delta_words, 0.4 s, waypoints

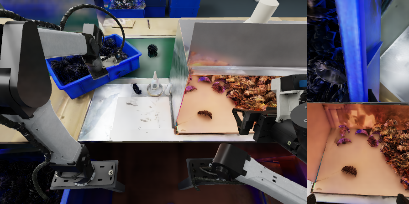R 272 319 196, -6 54 84, 100 1 6, 93. L -249 462 486, -22 88 43, 48 48 -74, 19. Camera 551, 1 82 57, 100 -1 0

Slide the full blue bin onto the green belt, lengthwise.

L left 47 up 37 away 76 tipaway 8 cw 14 tipleft 5 close 4
